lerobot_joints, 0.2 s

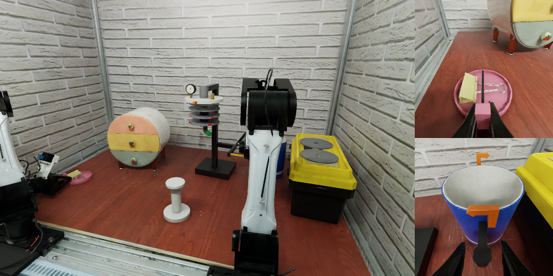R joints 5 97 47 25 16 8, 473 -310 126, 88 -20 -42, -22 -98 0, 45. L joints 57 117 10 77 62 27, 264 436 25, 96 -15 -24, -15 -99 1, 14. Camera -350 -300 462, 92 24 -32, 25 -97 0
{"right_j1.pos": 5.0, "right_j2.pos": 97.4, "right_j3.pos": 47.1, "right_j4.pos": 24.9, "right_j5.pos": 16.2, "right_j6.pos": 7.7, "right_grip.pos": 49, "left_j1.pos": 57.2, "left_j2.pos": 117.4, "left_j3.pos": 9.5, "left_j4.pos": 76.8, "left_j5.pos": 62.4, "left_j6.pos": 27.5, "left_grip.pos": 15}

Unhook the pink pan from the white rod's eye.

{"right_j1.pos": 5.0, "right_j2.pos": 97.4, "right_j3.pos": 47.1, "right_j4.pos": 24.9, "right_j5.pos": 16.2, "right_j6.pos": 7.7, "right_grip.pos": 49, "left_j1.pos": 57.2, "left_j2.pos": 117.4, "left_j3.pos": 9.5, "left_j4.pos": 76.7, "left_j5.pos": 62.4, "left_j6.pos": 27.5, "left_grip.pos": 39}
